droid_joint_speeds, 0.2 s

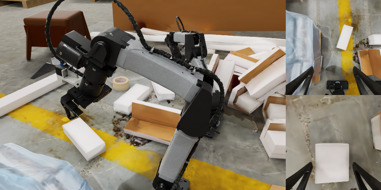R joints -42 143 130 -67 25 60, 337 -635 63, -16 -42 -89, -96 27 5, 93. L joints 14 77 98 -83 7 11, 279 277 310, 49 -1 -87, 2 -100 2, 93. Camera -143 626 684, 44 -72 -54, -85 -52 0

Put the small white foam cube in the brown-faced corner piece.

[0.00, -0.02, -0.04, 0.02, 0.01, 0.00, 0.00, 0.00, 0.00, 0.00, 0.00, 0.00, 0.00, 0.00]
